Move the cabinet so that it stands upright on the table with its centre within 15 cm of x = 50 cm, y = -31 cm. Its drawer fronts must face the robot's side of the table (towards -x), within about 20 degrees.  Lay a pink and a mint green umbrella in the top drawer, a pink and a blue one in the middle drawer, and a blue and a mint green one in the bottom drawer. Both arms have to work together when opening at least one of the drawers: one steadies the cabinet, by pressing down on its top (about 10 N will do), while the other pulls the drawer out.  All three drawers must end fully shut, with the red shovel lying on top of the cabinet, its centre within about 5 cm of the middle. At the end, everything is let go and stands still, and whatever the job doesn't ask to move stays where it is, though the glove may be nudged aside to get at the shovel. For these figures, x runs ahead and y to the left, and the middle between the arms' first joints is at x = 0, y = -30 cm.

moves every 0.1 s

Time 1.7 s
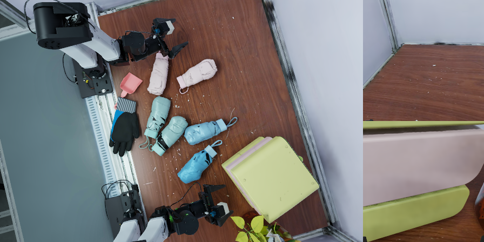C586 R539702189593526525527493404087 L495696344586513549548510413088

L507501474495503505494
L514502448490506509494
L519501429487508514500
L517505431486505519500
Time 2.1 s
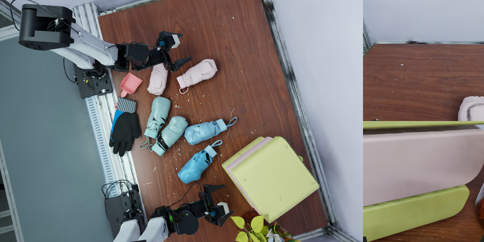C586 R539702189593526525527493404087 L501692325591520537536505407083

L509517436487501527500
L504522435488500532500
L499521432489499534500
L496520430491498534500
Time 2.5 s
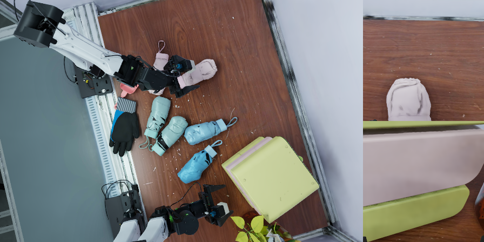C586 R539702189593526525527493404087 L508691298586545523527498404083

L492522430493496535500
L488521430495495536500
L486516432496493534500
L484512432496492533500
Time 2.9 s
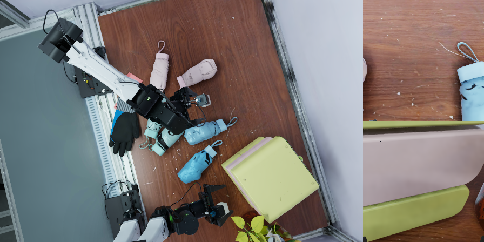C586 R539702189593526525527493404087 L511692268570569517526497403083

L481511432496492531500
L480511431496492529500
L477513461499492523500
L476513490502493517500
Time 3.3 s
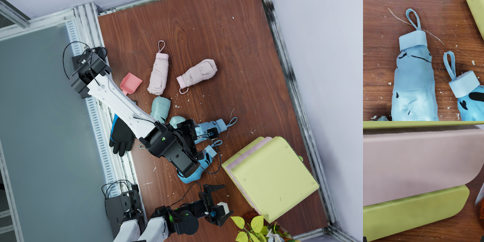C586 R539702189593526525527493404087 L512692244556582511528494404083

L477512513505494512500
L487506514504496507500
L493503509503497504500
L496502508502498503500
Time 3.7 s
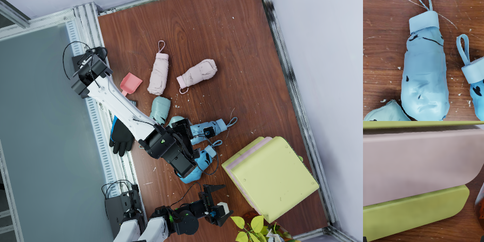C586 R539702189593526525527493404087 L507695245548586515531499405083

L496501507502498503500
L497501507502498502500
L497501507502498502500
L497501507502498502500
L497501507502498502500
L497501507502498502500
L497501507502498502500
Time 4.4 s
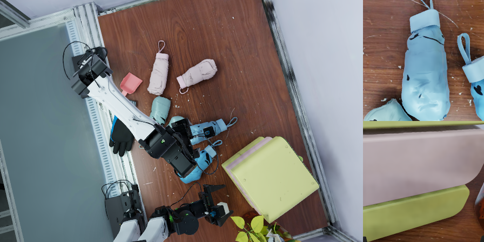C586 R539702189593526525527493404087 L506695245548587515531499405083

L497501507502498502500
L498500506502498501500
L499500504
L500499502
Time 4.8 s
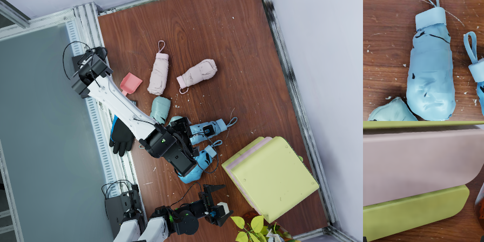C586 R539702189593526525527493404087 L506695247546587516533500406083

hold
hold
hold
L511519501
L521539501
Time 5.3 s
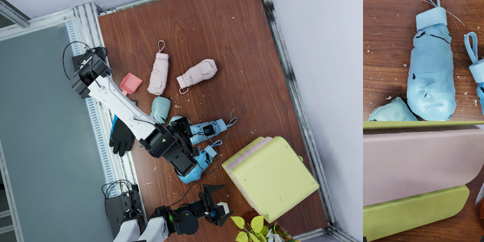C586 R539702189593526525527493404087 L506696247547587516534500406083

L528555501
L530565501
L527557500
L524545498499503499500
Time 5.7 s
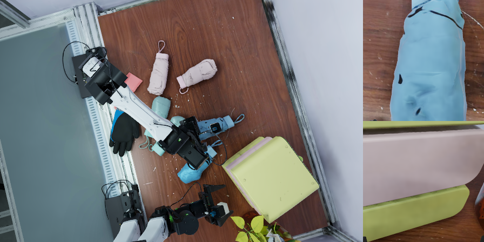C586 R539702189593526525527493404087 L514714250544587520536503407083

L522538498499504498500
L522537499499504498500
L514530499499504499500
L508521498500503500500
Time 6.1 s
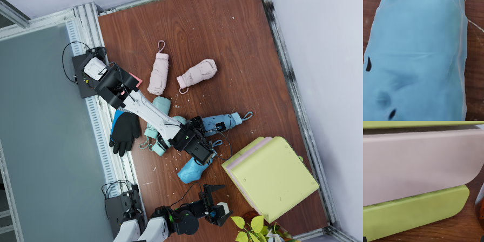C586 R539702189593526525527493404087 L520723251546587519536501407083

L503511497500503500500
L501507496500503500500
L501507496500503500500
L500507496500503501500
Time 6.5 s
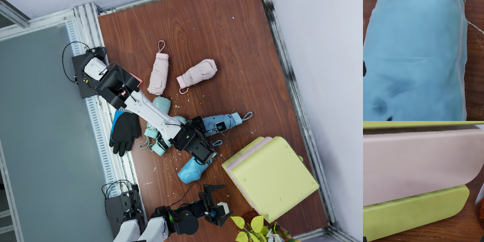C586 R539702189593526525527493404087 L520723250546587518536500407083

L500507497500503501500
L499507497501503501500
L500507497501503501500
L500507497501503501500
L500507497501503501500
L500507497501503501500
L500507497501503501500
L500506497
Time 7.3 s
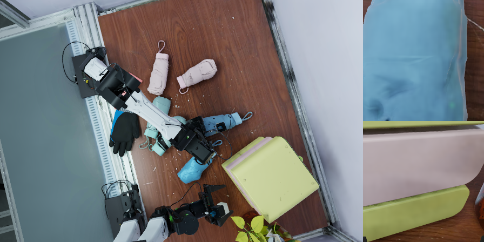C586 R539702189593526525527493404087 L520724250546587518535501406083

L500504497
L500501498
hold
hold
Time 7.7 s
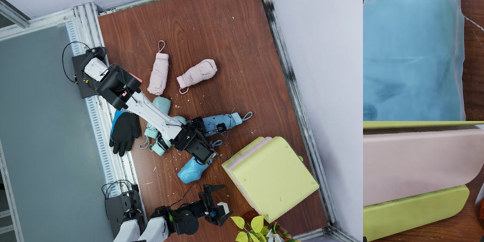C586 R539702189593526525527493404087 L521725250546587518534501406083

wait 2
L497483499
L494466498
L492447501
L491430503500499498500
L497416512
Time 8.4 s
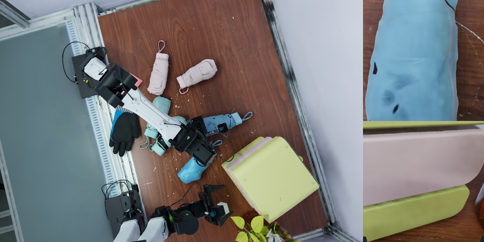C586 R539702189593526525527493404087 L520716250545587519533503406083

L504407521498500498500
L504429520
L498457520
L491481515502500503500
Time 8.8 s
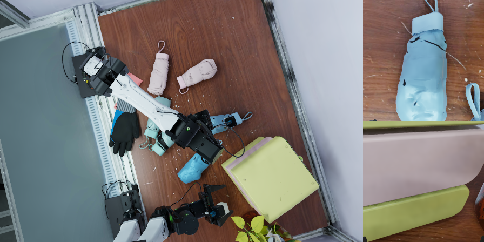C586 R539702189593526525527493404087 L523698254548586517534499406083

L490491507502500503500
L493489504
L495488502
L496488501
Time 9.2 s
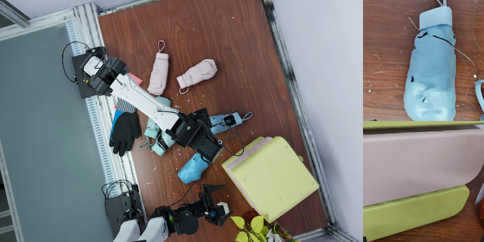C586 R539702189593526525527493404087 L522698255545587518534502406083

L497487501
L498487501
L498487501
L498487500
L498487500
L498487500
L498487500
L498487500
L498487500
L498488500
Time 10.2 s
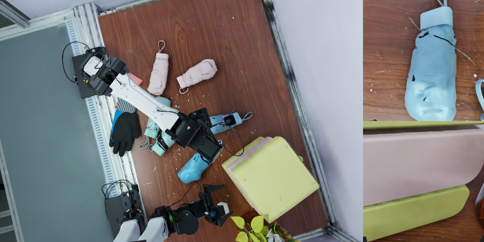C586 R539702189593526525527493404087 L522698255545587518534502406083

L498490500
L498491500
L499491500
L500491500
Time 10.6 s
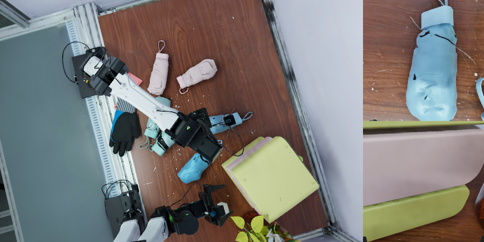C586 R539702189593526525527493404087 L521697255545588519534503406083

L500492500
L500492500
L500492500
L500492500
L509513500499502498500
L518533499498505498500
L525549500499506498500
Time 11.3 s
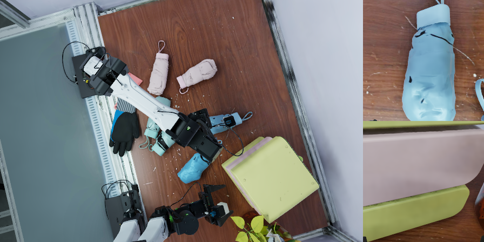C586 R539702189593526525527493404087 L522701255546587517531502405083

L529557501499507499500
L531556502499505498500
L528557504500503500500
L524553504
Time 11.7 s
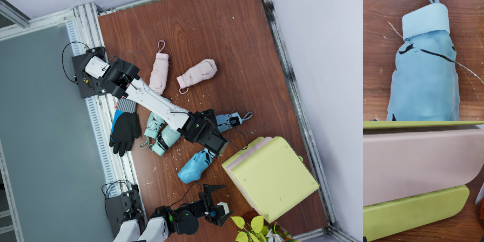C586 R539702189593526525527493404087 L530714256547587515527501404083

L523549504
L518536503
L513523502
L509513500
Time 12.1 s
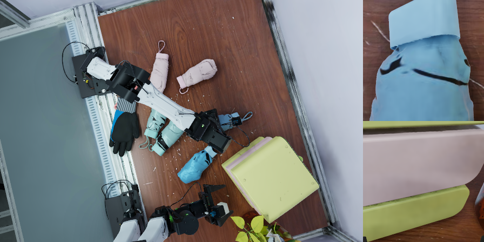C586 R539702189593526525527493404087 L533723257546588515527502404083

L507509500
L506509500
L505510501
L505510501
L505510501
L505510501
L505510501
L505510501
L504510501
L504511502
L504511502
L504511501
L504511502
L504511502
L504511502
L504511502
L504511502
L504511502
L504511502
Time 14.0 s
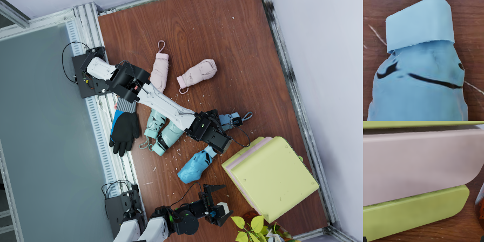C586 R539702189593526525527493404087 L534722256547587514527501404082

L504511502
L503511502
L502510502
L501506501
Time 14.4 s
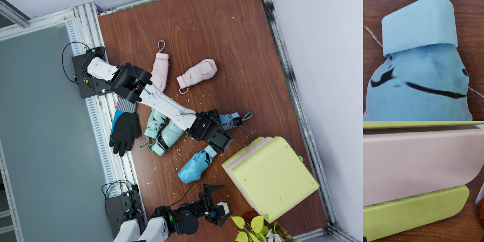C586 R539702189593526525527493404087 L535724256547587514527501404082

L500503500
L500502500
L500502501
L500502501500500500460
L500502501500500500460
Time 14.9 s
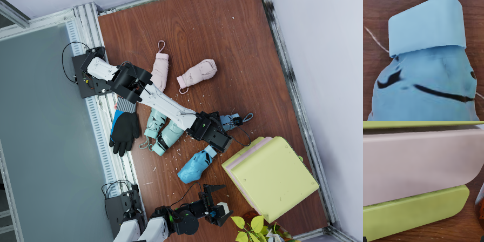C586 R539702189593526525527493404087 L535725256547587514527501404056

L500502501500500500460
L499502500500500500460
L499503500500500500460
L499502500500500500460
